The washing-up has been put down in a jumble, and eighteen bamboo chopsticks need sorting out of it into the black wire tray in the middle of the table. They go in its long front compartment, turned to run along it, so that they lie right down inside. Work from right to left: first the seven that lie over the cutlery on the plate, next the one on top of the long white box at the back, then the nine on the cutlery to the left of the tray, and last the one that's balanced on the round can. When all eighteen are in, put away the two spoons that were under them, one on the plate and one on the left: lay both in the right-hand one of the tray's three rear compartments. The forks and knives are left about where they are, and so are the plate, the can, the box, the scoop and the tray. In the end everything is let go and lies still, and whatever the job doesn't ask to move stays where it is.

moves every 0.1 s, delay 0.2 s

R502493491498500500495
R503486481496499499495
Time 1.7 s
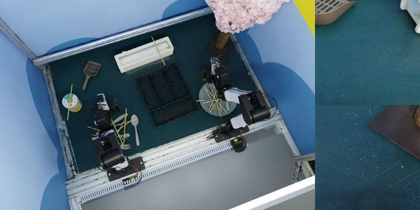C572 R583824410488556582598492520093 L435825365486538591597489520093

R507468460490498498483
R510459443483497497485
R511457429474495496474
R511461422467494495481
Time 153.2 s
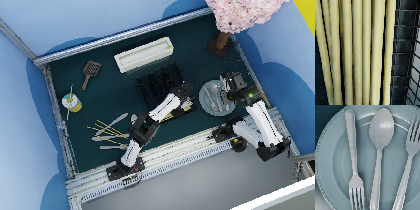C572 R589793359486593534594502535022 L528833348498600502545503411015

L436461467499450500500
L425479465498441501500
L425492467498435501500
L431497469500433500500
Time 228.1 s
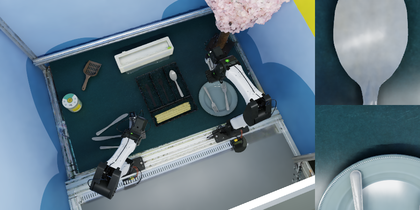C572 R577804386492599515593502536022 L475841321488592537598504521021

L502501502501500498479
L501501500500500499479
L501501499499500499493
L501501499499500499493
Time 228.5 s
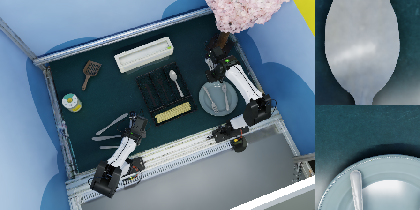C572 R577804386492599515593502536022 L475842323489592538598503521008

L500501499499500499493
L501490499
L501479499
L501454499
L501430502
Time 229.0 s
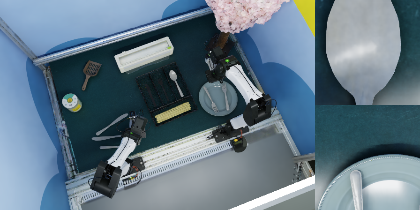C572 R577804386492599515593502536022 L475841323489592538598503521008

L500431501
L497448494
L494477486495500503493
L494491487495500503493
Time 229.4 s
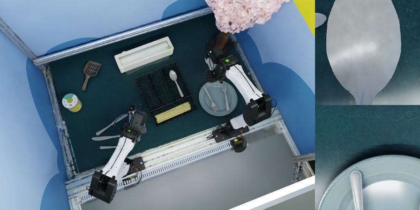C572 R577804386492599515593502536022 L477822326492590542598499521008

L496494492497500502493
L498492498
L500491501
L500490502
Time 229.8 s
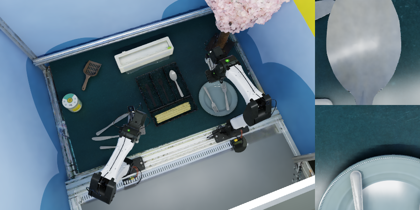C572 R577804386492599515593502536022 L475821322490593537598503521008

L500491503
L500494502
L500497501
hold
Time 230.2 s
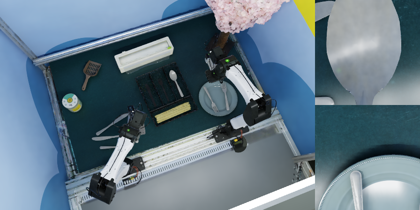C572 R577804386492599515593502536022 L476819323490592537598502521008

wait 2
L507499509
L514499518501499500493
L529499538502497499493
L543500554504495498493
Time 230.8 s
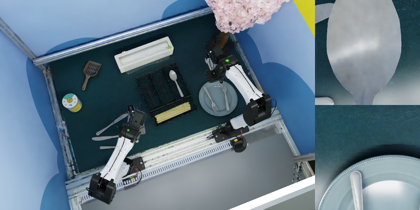C572 R577804386492599515593502536022 L476818324490592537598503520008

L552499567506492497493
L555497572508490496493
L555497573508488495493
L554498571508488495493
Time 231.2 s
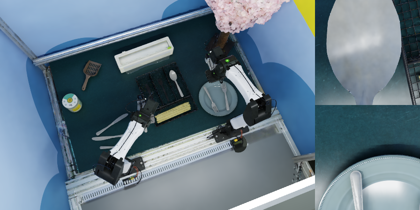C572 R577804386492599515593502536022 L489818339489593536597503522008

L553500568507488496493
L553502566506489496493
L552503564505489497493
L550506561503490498493
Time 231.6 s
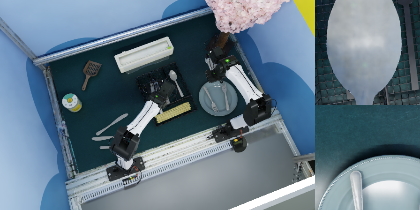C572 R577804386492599515593502536022 L508816364490590543595496531008

L545511554501491500493
L541518547499492501493
L525537527493494505493
L512553510488495509493
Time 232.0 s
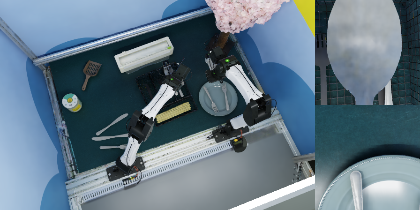C572 R577804386492599515593502536022 L527813388493587549592486538008

L498564492483497512493
L493565485482498513493
L492554482486499510493
L494542486491499507493
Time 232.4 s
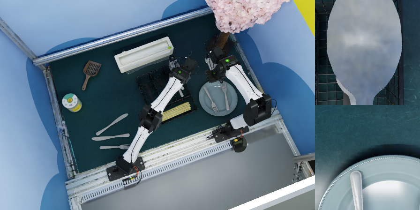C572 R577804386492599515593502536022 L533824396488589544591492542008

L496529489494499504493
L501514495
L503506499
L503506498
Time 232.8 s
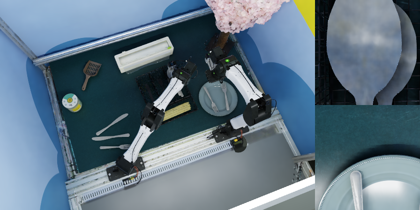C572 R577804386492599515593502536022 L530836392481592534591503542008

L502507497
L502507497
L502506497
L502503498
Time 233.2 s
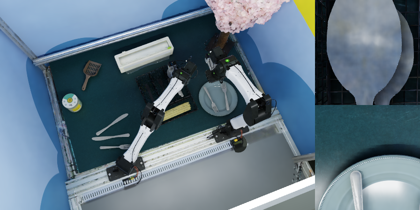C572 R577804386492599515593502536022 L530836392482592534590502543008

L501502499
hold
hold
L499502500
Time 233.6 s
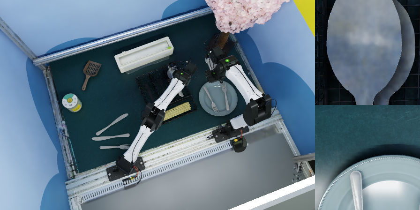C572 R577804386492599515593502536022 L531837392481592534590502543008

L499502499
hold
L499502499
hold
hold
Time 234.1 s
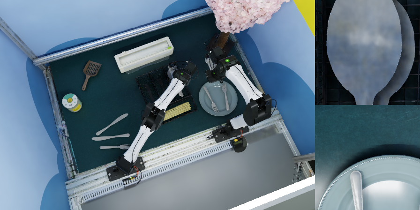C572 R577804386492599515593502536023 L531837392481592534590502543008

hold
L500500500500500501514
L500500500500500501511
L500500500500500501509
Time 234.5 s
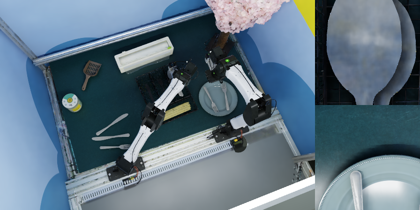C572 R577804387492599515593502536023 L531837392481592534590503543008

hold
hold
hold
L499495499501500499500
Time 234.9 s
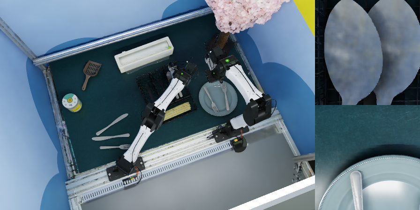C572 R577804387492599515593502536023 L531836392481592535590503543019

L499488499503500498500
L499464499505500497500
L500432501508500494500
L491417497507501493500
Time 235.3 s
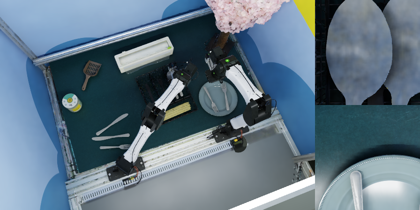C572 R577804387492599515593502536023 L530838391480592533590504543019

L480412489505501494500
L457432472499501497500
L442456461493502499500
L430478457490502499505
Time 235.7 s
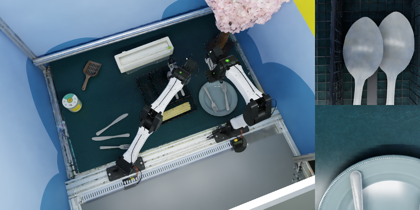C572 R577804387492599515593502536023 L529820390483591539591498543019

L432484464492503496505
L436488464495504494505
L440487463497505493500
L441486463498506492500
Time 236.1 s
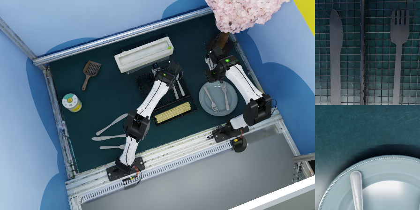C572 R577804387492599515593502536023 L505813374479594526590508544023

L441486464499506492500
L440488463499506493500
L440491460498507493500
L442492460498507494505
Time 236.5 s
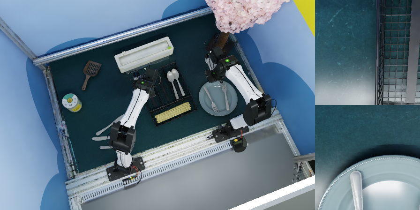C572 R577804387492599515593502536023 L482811360482596520590508543024

L443493460498508494505
L458495468499508495500
L471497474499508495500
L490498484500508496500
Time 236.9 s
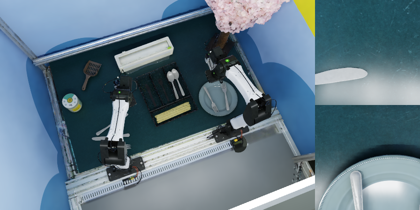C572 R577804387492599515593502536023 L460809347485597517590506544029

L500499491500507496500
L504499494501505496500
L503499495502504496500
L503498495502502497500
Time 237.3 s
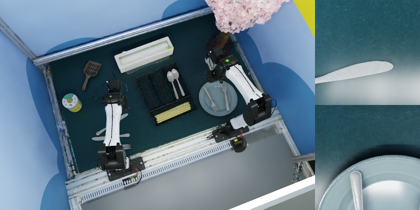C572 R577804387492599515593502536023 L455809343487598515592506539029

L502498495502502497500
L502497498502501497500
L501498499
hold
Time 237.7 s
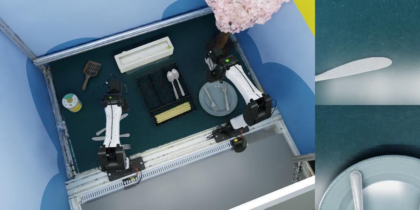C572 R577804387492599515593502536023 L456809342488598516593505537029

hold
hold
hold
hold
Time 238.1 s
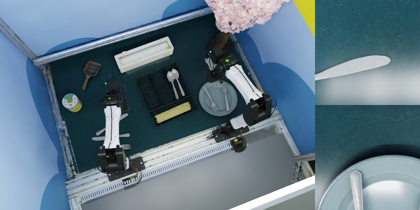C572 R577804387492599515593502536023 L456808342490598516593503537029

hold
hold
hold
hold
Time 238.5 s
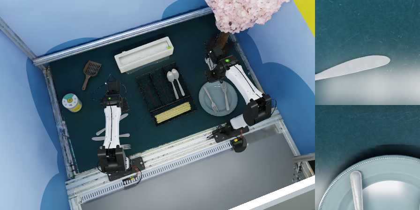C572 R577804387492599515593502536023 L456808342490598516593503537029

hold
hold
hold
hold
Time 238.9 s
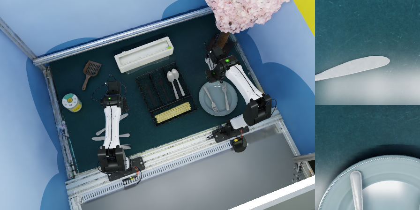C572 R577804387492599515593502536023 L456808342490598517593503537029

hold
hold
hold
hold
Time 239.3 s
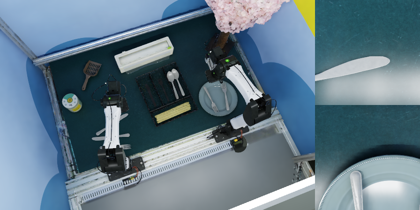C572 R577804387492599515593502536023 L456808342490598517593503537029

done
